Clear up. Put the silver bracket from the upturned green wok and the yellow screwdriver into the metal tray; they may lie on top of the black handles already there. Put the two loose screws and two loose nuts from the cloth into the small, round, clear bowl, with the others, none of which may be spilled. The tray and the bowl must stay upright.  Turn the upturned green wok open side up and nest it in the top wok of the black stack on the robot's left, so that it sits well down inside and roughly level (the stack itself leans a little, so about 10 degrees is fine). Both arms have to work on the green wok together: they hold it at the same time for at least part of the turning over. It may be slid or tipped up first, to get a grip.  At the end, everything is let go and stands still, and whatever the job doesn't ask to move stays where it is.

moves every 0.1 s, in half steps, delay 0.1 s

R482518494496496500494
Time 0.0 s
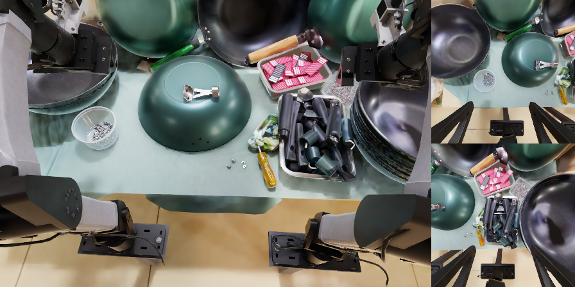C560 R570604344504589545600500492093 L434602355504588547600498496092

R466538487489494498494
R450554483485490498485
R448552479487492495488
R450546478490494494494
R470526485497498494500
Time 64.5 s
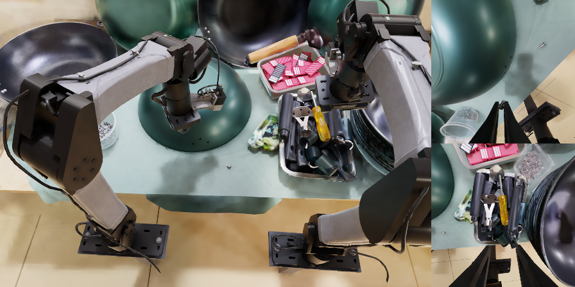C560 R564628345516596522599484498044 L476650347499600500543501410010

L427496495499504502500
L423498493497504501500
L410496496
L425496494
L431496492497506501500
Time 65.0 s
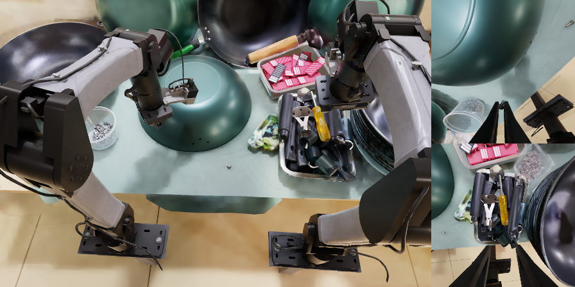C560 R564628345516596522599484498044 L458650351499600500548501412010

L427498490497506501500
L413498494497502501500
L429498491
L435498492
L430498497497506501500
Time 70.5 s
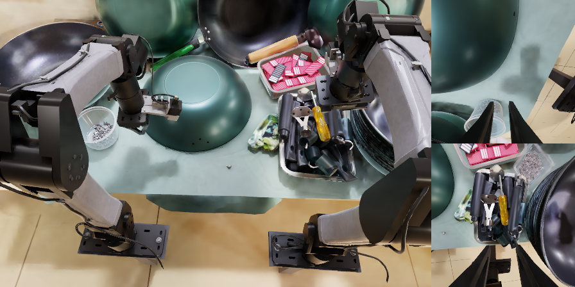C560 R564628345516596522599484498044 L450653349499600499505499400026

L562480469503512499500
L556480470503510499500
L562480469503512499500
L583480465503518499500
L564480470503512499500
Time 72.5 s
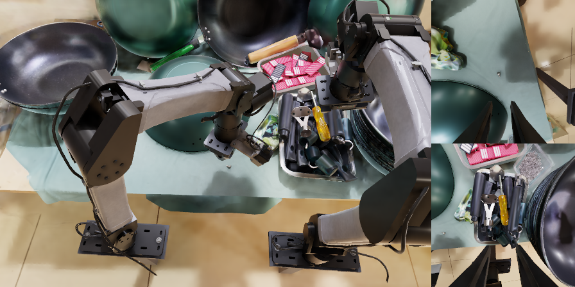C560 R564628345516596522599484498044 L502660333497600499451497413031

L526544499503512495500
L522538501504510493500
L517538498503510495500
L517534498502510497500
L517528498502510497500
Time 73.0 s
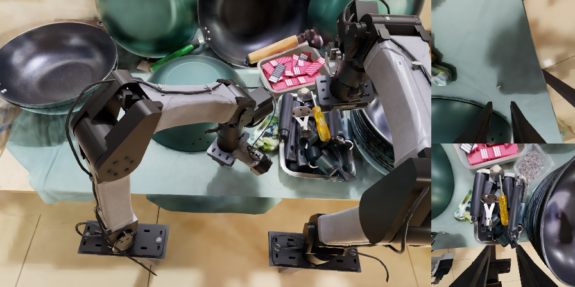C560 R564628345516596522599484498044 L504669333497600499447497415031

L517522498503508495500
L514518496502508497500
L514516496502508497500
L512516495502506497500
L511518493501506498500
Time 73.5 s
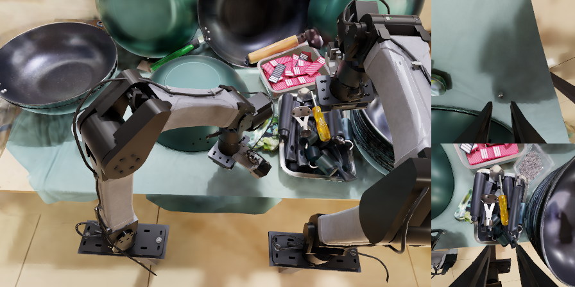C560 R564628345516596522599484498044 L504674334498600500445499417031

L511512493
L512506495
L511502493
L509500492
L509500492
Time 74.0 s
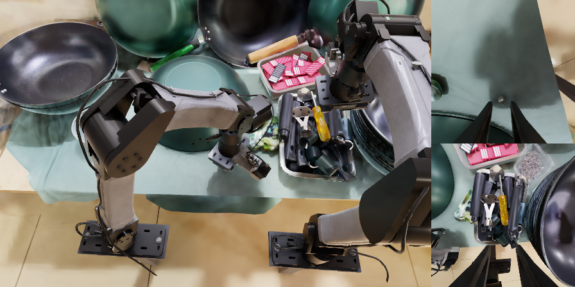C560 R564628345516596522599484498044 L504676334498600500444499417031

L509500492
L507500492
L504500498
hold
hold
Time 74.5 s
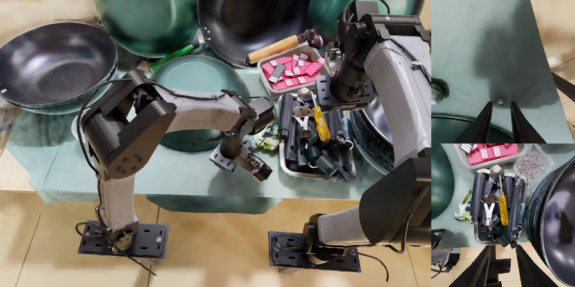C560 R564628345516596522599484498044 L505676333498600500443499418031

hold
L500504500
L500508500
L500508500500500500475
L500506500500500500475
L500502500500500500488
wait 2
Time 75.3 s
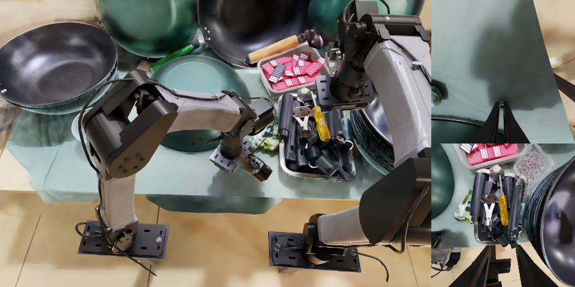C560 R564628345516596522599484498044 L506677333498600500442499418008

hold
L500478500
L500456500
L500434500
L500412500
L500422500
L497436498
L494454494
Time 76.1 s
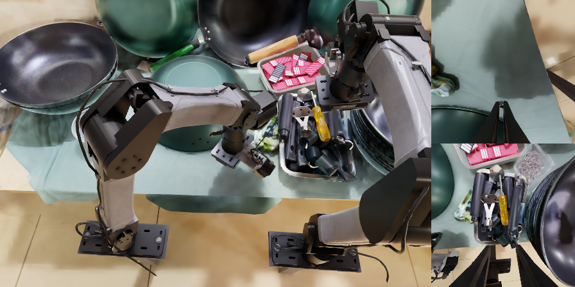C560 R564628345516596522599484498044 L506671333498600500443498418008

L495462497
L498462499
L500462500
L502466501
L503476502
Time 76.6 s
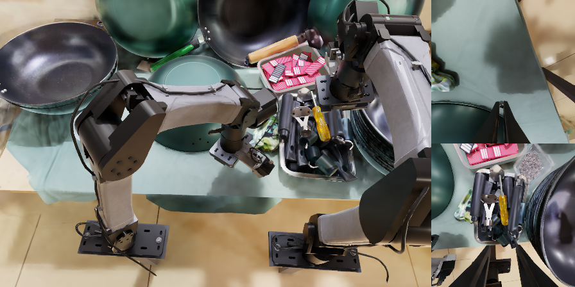C560 R564628345516596522599484498044 L505668333497600499443498418008

L500490500
hold
hold
hold
hold
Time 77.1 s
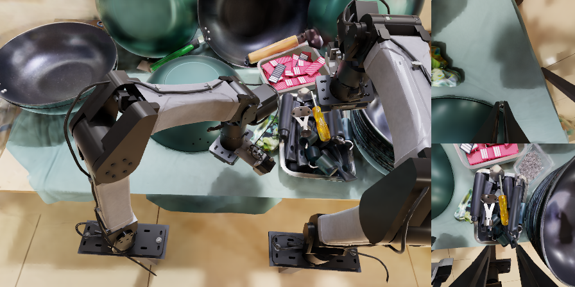C560 R564628345516596522599484498044 L506665333498600500442499418008

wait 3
L500478500501496498500
L499454502501490498500
L479424509500478496500
L458402513501466494500
L426422515498458496500
L408450519497454498500
L410480515493460500500
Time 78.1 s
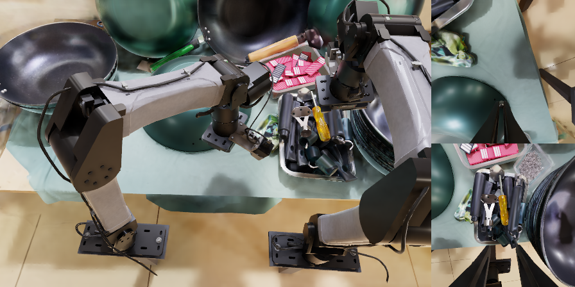C560 R564628345516596522599484498044 L503652335503600503450504413008

L411500511493462500500
L409510510491464499500
L408512511494464499500
L409508517495464497500
L412508516496466495500
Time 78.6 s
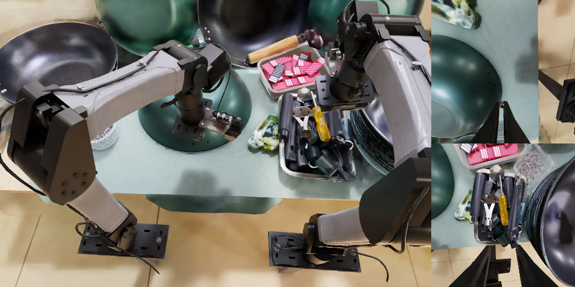C560 R564628345516596522599484498044 L483648341504600503475504403008

L414510517496468495500
L412510516496472495500
L414510517497472494500
L417510516497474494500
L417510516497474494500
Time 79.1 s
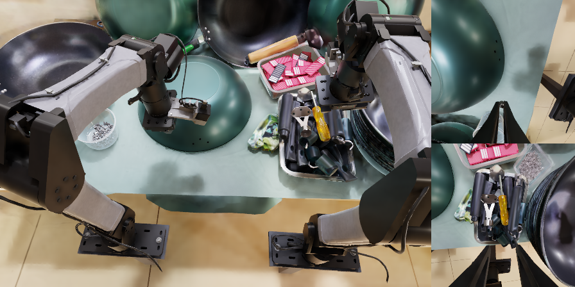C560 R564628345516596522599484498044 L465648346506600504498504400008

L418510517497474494500
L418512517497474494500
L418512517497474494500
L419512520498474492500
L422512522498474492500
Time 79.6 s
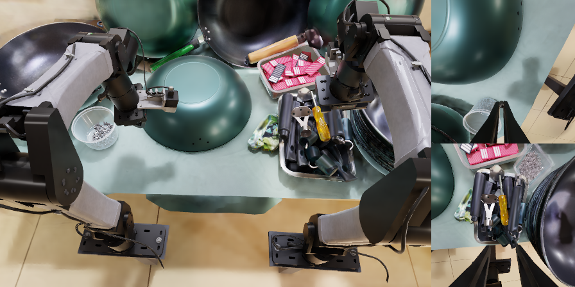C560 R564628345516596522599484498044 L447648350507600505518504402008

L421512528498474492500
L421510533498474492500
L420510535498474492500
L419514532498470492500
L418520529498468492500
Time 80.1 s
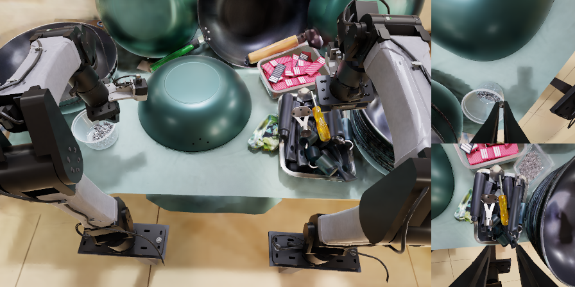C560 R564628345516596522599484498044 L432648354509599507536503407008

L428522525498472492500
L437544526499472490500
L447560527501474491500
L454568527502476492500
L469572521501480494500
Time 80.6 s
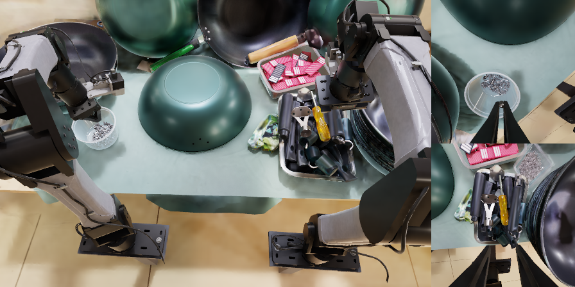C560 R564628345516596522599484498044 L417652358511599508553501415008

L483572513501482494500
L492570509499484495500
L495562509500486496500
L492556509500486496500
L494550506500486496500
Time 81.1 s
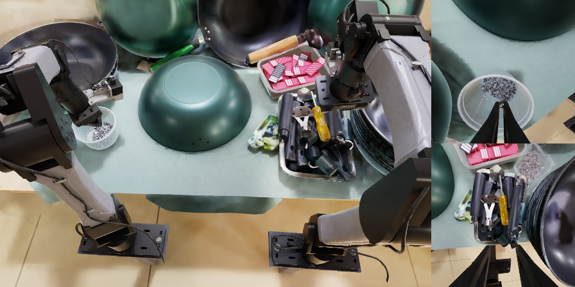C560 R564628345516596522599484498044 L415660359511599509558501418008

L494548506499488495500
L496548502499488495500
L496548502497488494500
L497548501497488494500
L496542500497488494510
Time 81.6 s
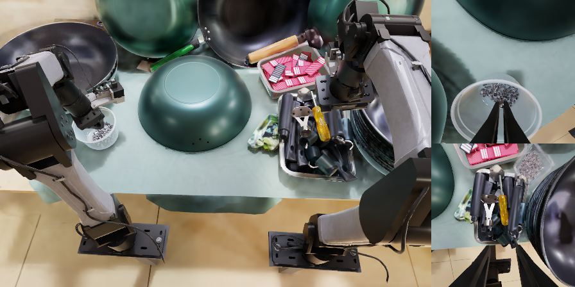C560 R564628345516596522599484498044 L415664360511599510560502420008

L497536498497490494510
L497532498497490494507
L498530496497490494500
L498530496496490495500
L498530496496492495500
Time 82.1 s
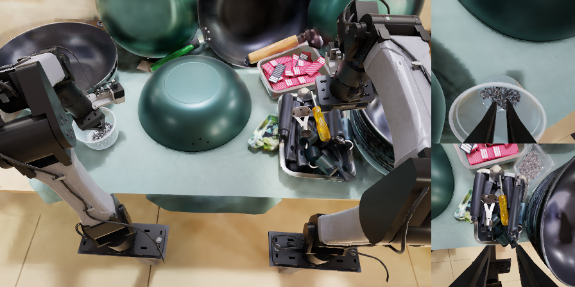C560 R564628345516596522599484498044 L415665361511599511560502420017

L498526496496492495500
L498514499
L499504502
L500500500
hold
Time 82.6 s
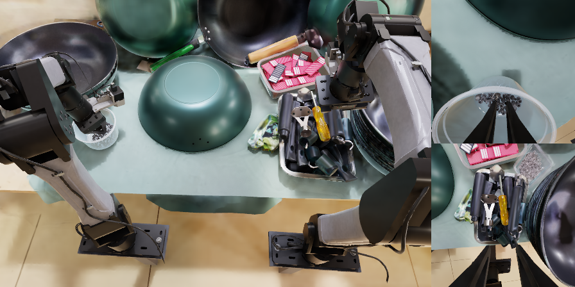C560 R564628345516596522599484498044 L414669360513599510564499423017

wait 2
R486506520502496501500 L501476498502502501500
R472512541502492501500 L501450498
R459518564503490502491 L502422501502504504500
R451520585507488504491 L502396508504504505500
R451516597513490505495 L505380512506506506500
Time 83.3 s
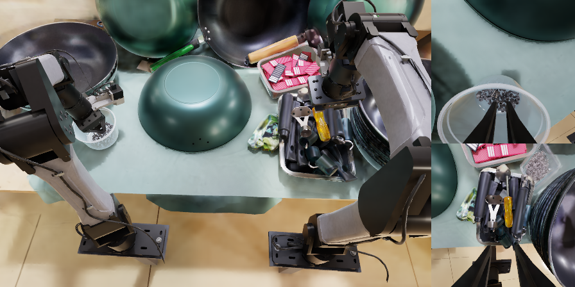C560 R560630348515597519599484504038 L414666361513599509564498423017

R464506578514494504500 L508402502504506505500
R462504582516494505493 L522420510501506505494
R457506586515492506493 L536432525501508505494
R447512599515490506500 L545428547505510507500
R457510579512492507500 L534444538505506507500
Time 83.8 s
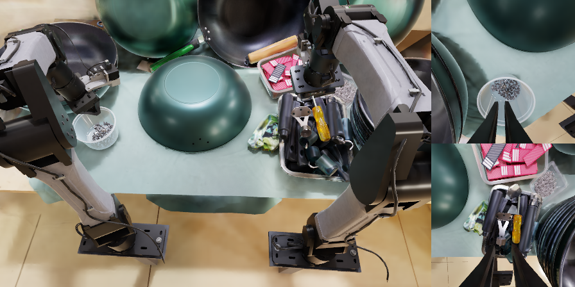C560 R553633360513596523598485510029 L416651366512598514562504422012

R457512579512492507493 L531470539500504507500
R454508584512492507493 L534492545496502507500
R444512597515490506500 L541494565499504509500
R452512579512490507500 L532490553501502510500
R454516575512490507493 L527486553503502511500
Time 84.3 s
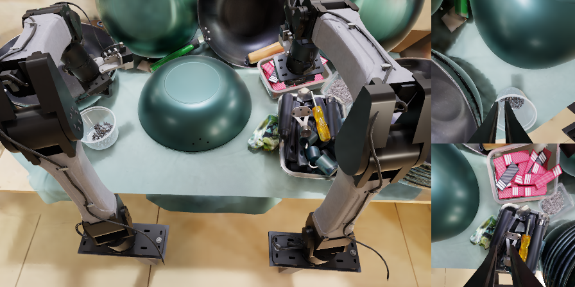C560 R546637373509596526598486516023 L424648377511598516558507419012

R453512581512490507493 L526484563505502512500
R441514598514486508500 L534486577506502513500
R450514579510488506500 L530490556505502512500
R452518576510488506493 L529492554503502511495
R451516578510486506493 L528488563507502511495
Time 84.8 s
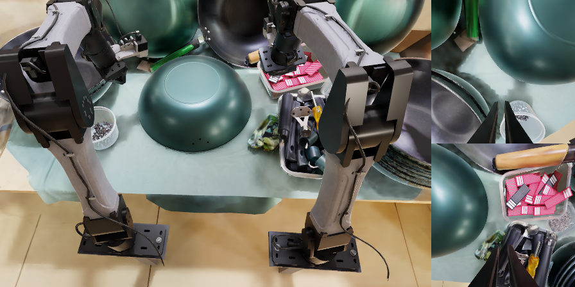C560 R538640385505595530597488521015 L431648389509598518557510418010

R443518592512484507500 L536486578509502512500
R452518576509486505500 L531490555505502512500
R449524572509484505500 L532492556505502512500
R448526574509484505500 L530492559505502512500
R442532584510480506500 L536494574506504513500
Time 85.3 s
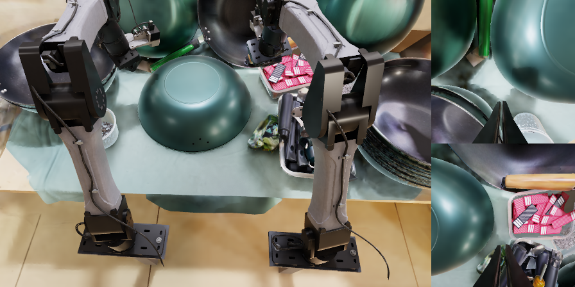C560 R532643395502594533596489526010 L437648400507597522555515418005

R451530564506484506500 L530496552503504511500
R459550550502484504491 L528516539500504512495
R464564546500486504491 L526532536497502512495
R463576548498484503500 L527540546499502513500
R465564544501486503500 L522534538500502512500
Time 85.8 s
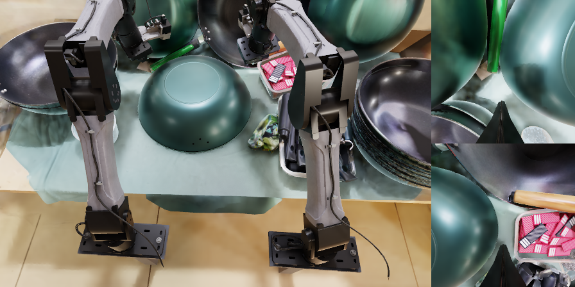C560 R525648405498594534594491532000 L442650411506597525553518417000

R472560532501488503500 L514532520500502512500
R478548522502490504500 L504526509501502510500
R482546524504492505500 L501526510503502511500
R485554519502492504500 L502532508504502509500
R488560514499492502500 L502526513504502509500
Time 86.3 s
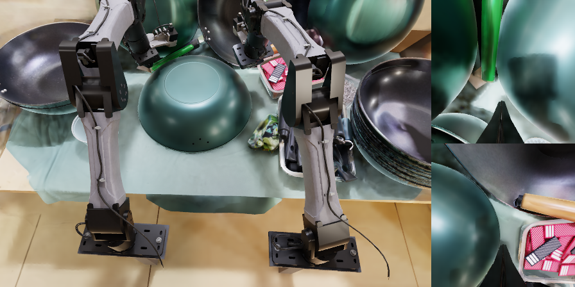C560 R523657409496595532593492537000 L445660414504598521551516416000

R489560512499494502500 L504520514506502510500
R488554514499494502500 L503510518507502508500
R489552512499494502500 L505516515507504508500
R489550512499494502500 L505518512504504509500
R490552510499494502500 L506522510502504508500
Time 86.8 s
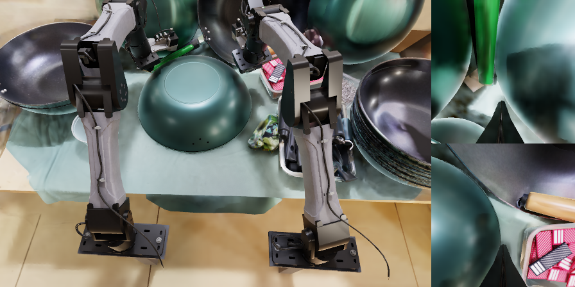C560 R523662409495595531592492538000 L445664414503598521551516416000

R490548510499494502500 L505512512504504509500
R490544510 L505510512504504509500
R490538510 L504510509502504508500
R491536508 L505508507502504508500
R491534508 L505510507502504508500
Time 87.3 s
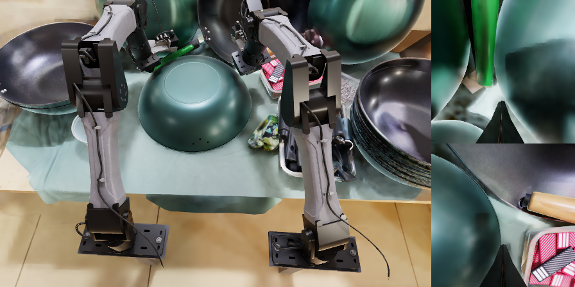C560 R522664410495595531592492539000 L445665415503598521551517416000

R491536508 L505508507502504508500
R493532505 L506508506500502507500
R496520502 L504506505
R496506502
R497496505 L498496503
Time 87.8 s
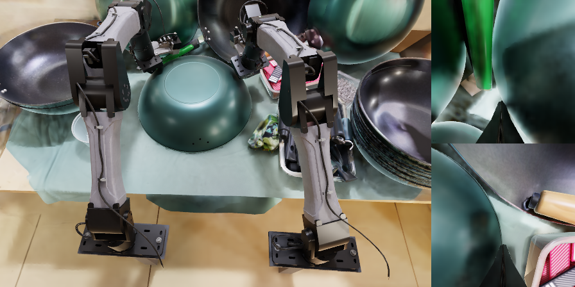C560 R522669410494595530591493541000 L445667415500598521550519415000

R498494503 L501492503
R499496502 L501492503
R500496500 L501492503
R500496500 L501494503
R500496500 L502496501
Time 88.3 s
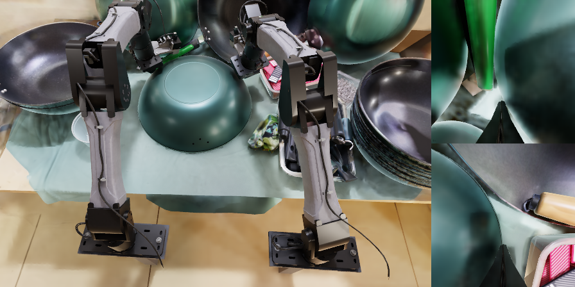C560 R521669411494595531591493541000 L445666416500598522550519416000

R500496500
R500496500
R500496500
hold
R500496500
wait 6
R483500490496498502500 L514504487498502499500
R466504478495496504500 L526506478495504497500
R454508455492494507500 L525510457492504493500
R448512433488494509500 L521510436491504492500
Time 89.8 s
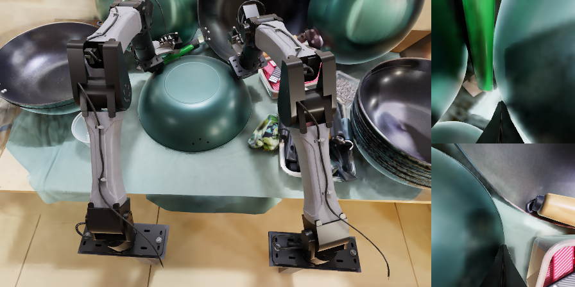C560 R520669410493595530591493542000 L446666416499597522549520415000

R447508412487494511500 L519508407487504490500
R435504393483492513500 L518510385481506489500
R429502383485492514500 L513510374479506488500
R427500379488492514500 L510510372482506487500
R430500402489492515500 L514510395483506486500
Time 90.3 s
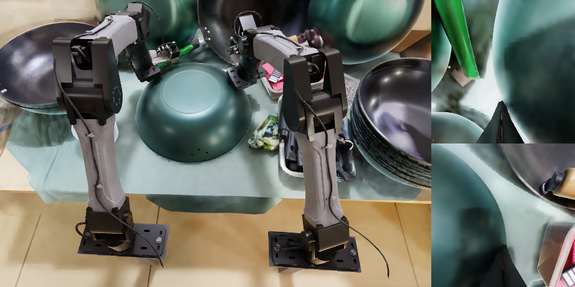C560 R518670399495595530590492542000 L444667405498597523550521416000

R431500403489492515500 L514510395486508485500
R435500400489494515500 L514510392486508485500
R442502409488494516500 L517508399486508485500
R440500400488494516500 L516508389483508486500
R444502396488494516500 L517508387486508485500
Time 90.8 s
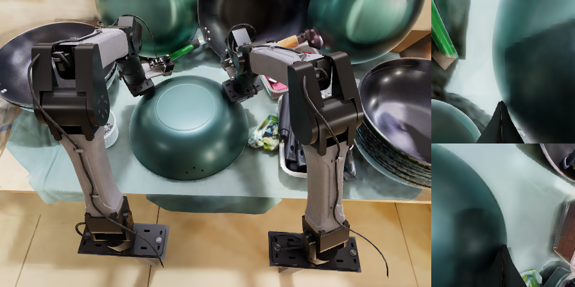C560 R515669387495595530590491543000 L441666392498597523551521416000

R447502407488494516500 L519508395486508485500
R447500407488494516500 L522508395483508486500
R452502415488494514500 L523508405484508484500
R455502414489494515500 L522510402484508484500
R455502418488494514500 L523510405484508484500
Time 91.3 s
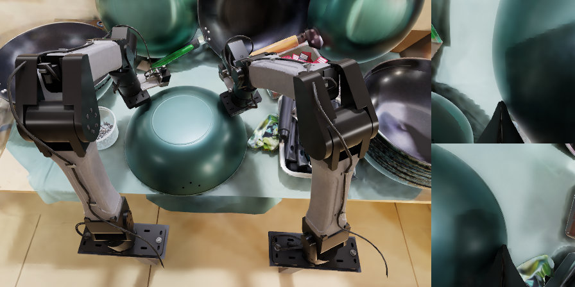C560 R513669375495595531590491542000 L439666381498597523550521416000

R458504437489494515500 L524512422484508484500
R461502443489496515500 L526510427486508485500
R465504445489496515500 L525510429486508485500
R464504442490496513500 L522510425486508485500
R465504441489494512500 L522512425483506486500
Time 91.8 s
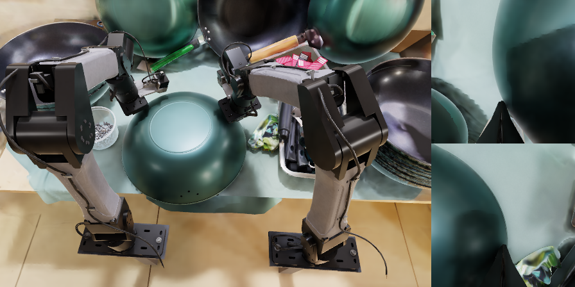C560 R512668370495595531590491542000 L439665375498597523550521416000

R466504443489494512500 L522512425483506486500
R469504443489494512500 L522512425485506487500
R469504443489494512500 L520512426485506487500
R470504448489496512500 L521514431483506486500
R470506455489496512500 L522514439482506487500
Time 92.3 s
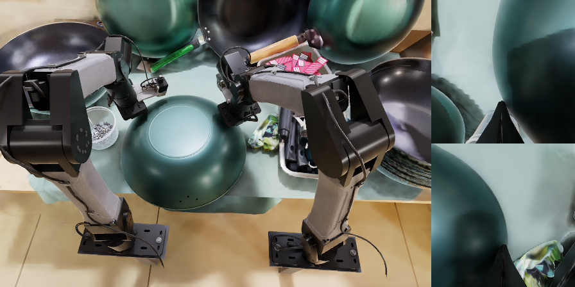C560 R512668366495595532590491542000 L439665372498597524550522416000

R470506460489496512500 L522514441482506487500
R470506460489494512500 L522514441482506487500
R470506460489494512500 L522514441482506487500
R470506460489494512500 L522514441482506487500
R470506460487494511500 L522514441482506487500
R470506460487494511500 L522516441482506487500
R484496472490496510500 L505504464487504490500
R498488483492498507500 L489492487491502492500
R504484489492498507500 L483488497494502494500
R516474500494500506500 L479462509496502495500
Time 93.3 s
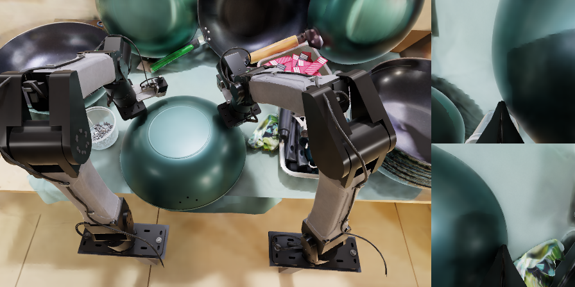C560 R512668366495595532591491541000 L438664372499597523549520415000

R527466513498500503500 L474440517501500498500
R531462518500502500500 L477432517
R534460506505498496514 L482424503
R528462488506492494507 L486424488
R526460476509488492500 L486418480494500499500
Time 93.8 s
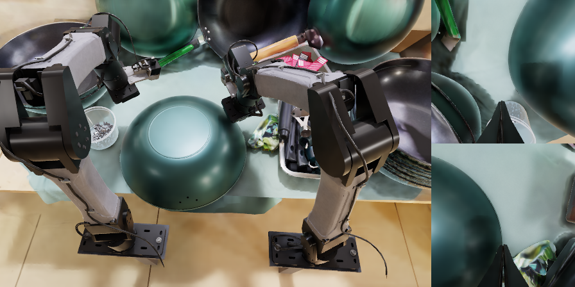C560 R514665369493594532591493541003 L436654377499597526549523416000

R535454456516482488504 L478416474497496494514
R540452442522476482508 L471416467499494490507
R538458455522478482505 L473434466500494488500
R531452462531474483509 L474434464508488479507
R526454459536470482509 L477432464514484471511
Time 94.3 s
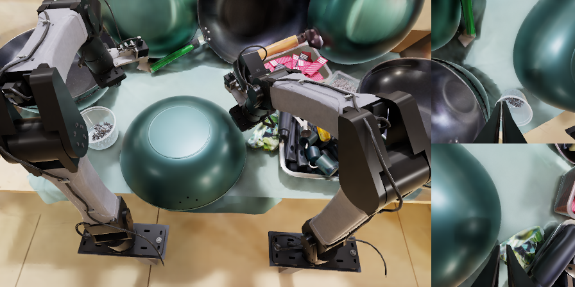C560 R519659360492593537585487551012 L431640377501597525552521417004

R526458443538466478513 L470420464523478465517
R521454443543466478509 L468410468529476461511
R517458447545466478513 L470408469530476460517
R513466445545466478509 L471410470531476458512
R510474443544468477513 L472410468531476458517
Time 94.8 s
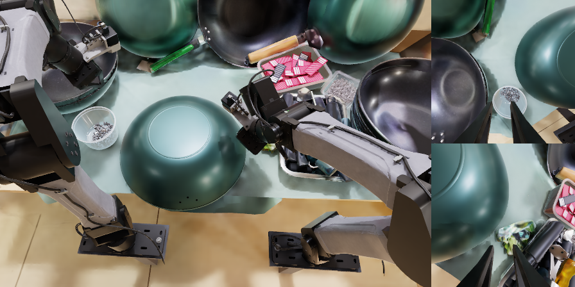C560 R522654345489584553567467566035 L422630372516592535568515429033

R508476442545470478509 L475410467532476456511
R505482440545470478513 L477408468532476456517
R503486439545472478509 L479406469532476456512
R500488440544474479513 L480406467532476456517
R500490440544478479509 L481406466534476457511
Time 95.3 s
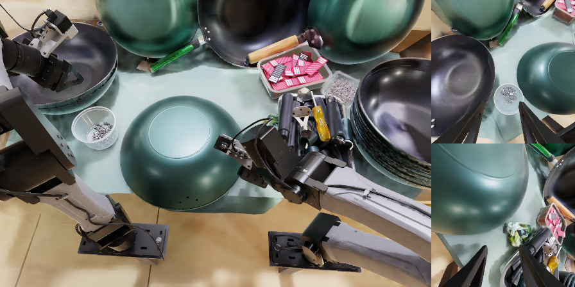C560 R519653329480572567541445572056 L412618367529581551583506444061

R503494444544480479513 L497424473527486469506
R506500446544482479509 L513442482521494480500
R510506455543486478513 L522454490516500488500
R510508462543488481509 L520462489513500494500
R502506469544490484509 L518464489512500495500
